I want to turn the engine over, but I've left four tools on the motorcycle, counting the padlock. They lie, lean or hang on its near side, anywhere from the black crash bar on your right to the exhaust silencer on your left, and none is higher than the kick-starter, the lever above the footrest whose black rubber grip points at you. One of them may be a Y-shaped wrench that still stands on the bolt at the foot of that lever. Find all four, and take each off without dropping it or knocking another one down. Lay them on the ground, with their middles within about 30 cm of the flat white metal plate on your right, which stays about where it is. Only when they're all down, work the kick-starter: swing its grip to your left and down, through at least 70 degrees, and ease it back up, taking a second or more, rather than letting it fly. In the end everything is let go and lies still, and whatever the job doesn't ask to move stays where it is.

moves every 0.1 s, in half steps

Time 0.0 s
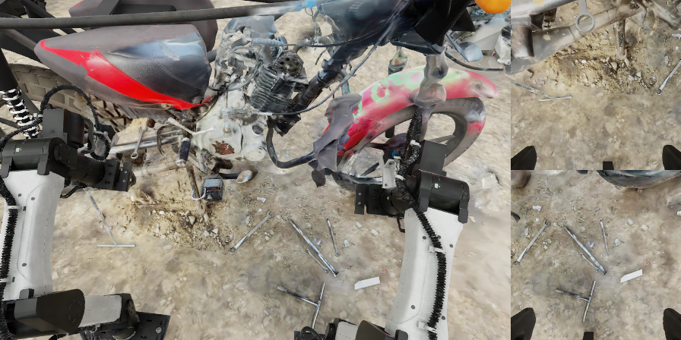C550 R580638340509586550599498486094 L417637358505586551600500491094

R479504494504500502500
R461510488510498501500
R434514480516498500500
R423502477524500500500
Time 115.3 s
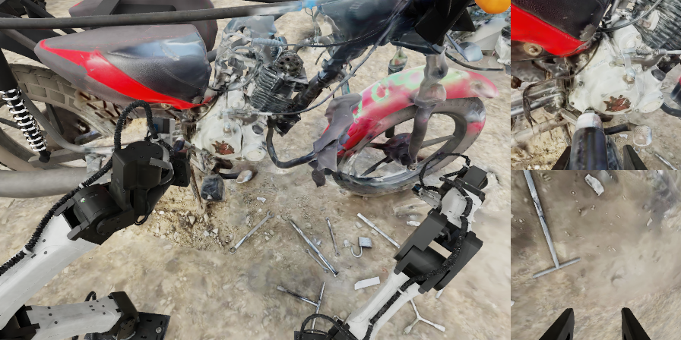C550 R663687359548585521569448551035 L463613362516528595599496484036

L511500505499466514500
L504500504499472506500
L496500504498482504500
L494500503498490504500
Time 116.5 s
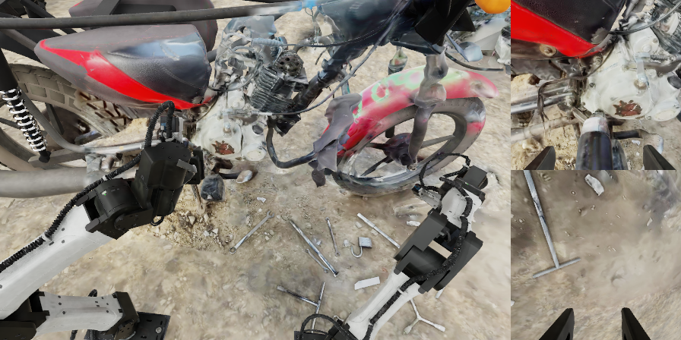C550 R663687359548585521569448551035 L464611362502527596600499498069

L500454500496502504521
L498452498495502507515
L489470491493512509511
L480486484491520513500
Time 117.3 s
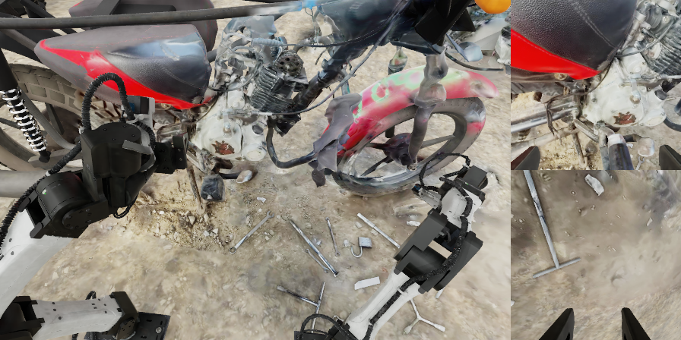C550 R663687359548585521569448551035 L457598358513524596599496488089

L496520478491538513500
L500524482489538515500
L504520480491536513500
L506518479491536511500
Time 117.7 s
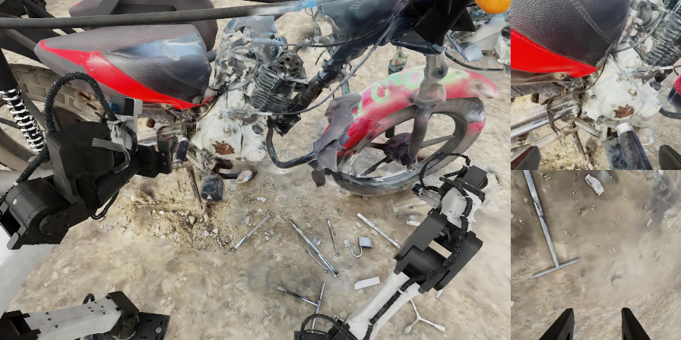C550 R663687359548585521569449551035 L452597355524525594597498476089

L510516481493530509500
L508514481493528509500
L510514483495526507500
L504512484495524507500
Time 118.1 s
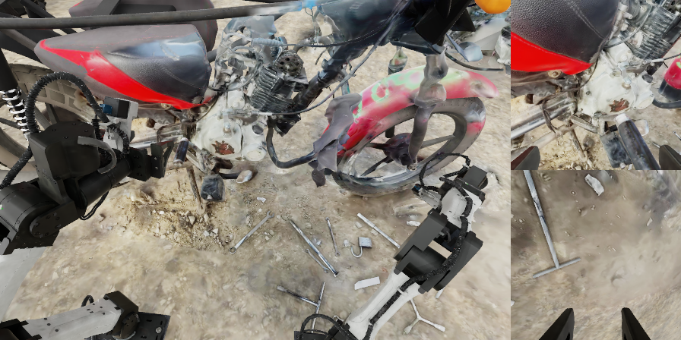C550 R663687359548585521569449551035 L451597354531527591595499468089

L502506482496524504500
L502506480496526504500
L506508483496522504500
L515508485496520504500
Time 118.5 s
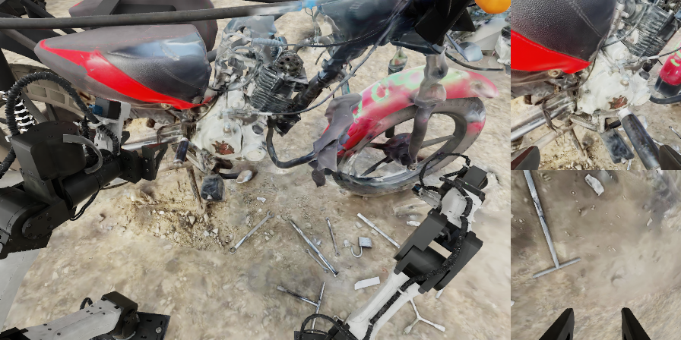C550 R663687359548585521569449551035 L449597353535527590593499463089

L517506488496516504500
L513508491496512504500
L509506493496510504500
L509504493496510504500
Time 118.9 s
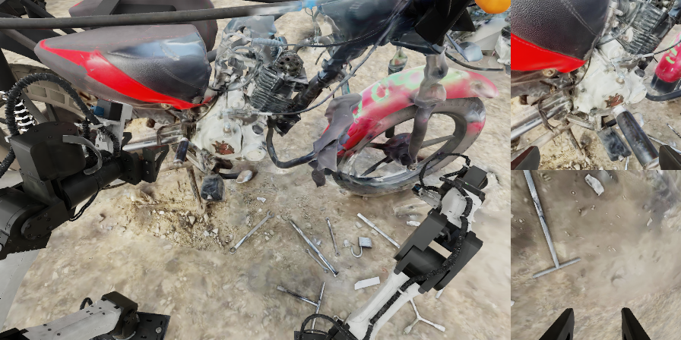C550 R663687359548585521569449551035 L450598352537528589592499461089

L509504493496510504500
L510502495498510502500
L510500495498508502500
L508500497498508502500
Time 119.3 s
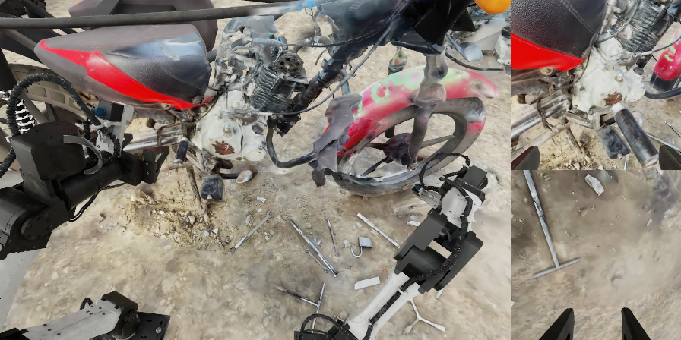C550 R663687359548585521569449551035 L450598352538528588592499460089

L508500497498508502500
L508500497498508502500
L508500497498508502500
L508500497498508502500
L506500497498508502500
L506498497500506502500
L506498497
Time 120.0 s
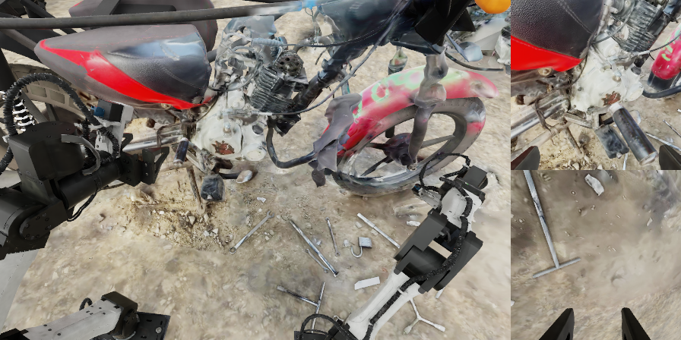C550 R663687359548585521569449551035 L450598351540528587591500459089

L506500499
L506502499
L504502502
L504502502
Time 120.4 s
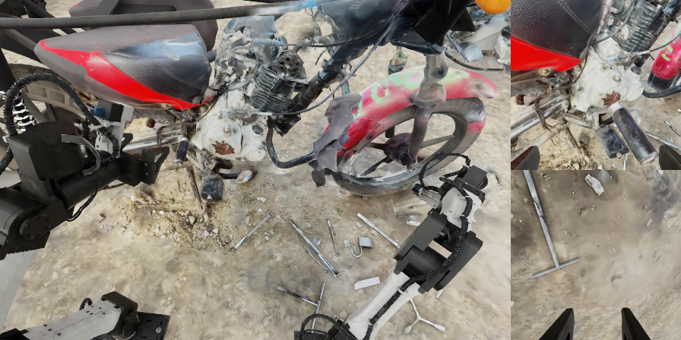C550 R663687359548585521569449551035 L450598351540528587591500459089

L504502502
L504502500
L504502502
L504502500
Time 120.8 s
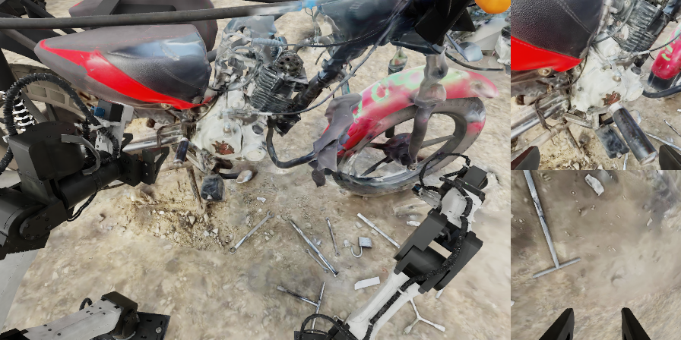C550 R663687359548585521569449551035 L450598351540528587591500459089

L506502499
L506502499
L506502499
L504502502
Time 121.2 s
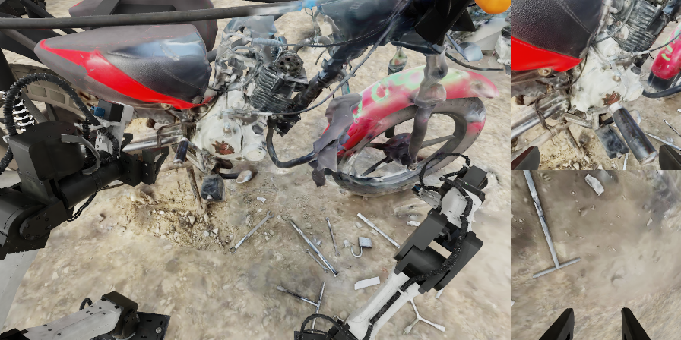C550 R663687359548585521569449551035 L450598351540528587591500459089

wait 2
L504502502
L504502502
L504502502
L504502500
L504502500
done
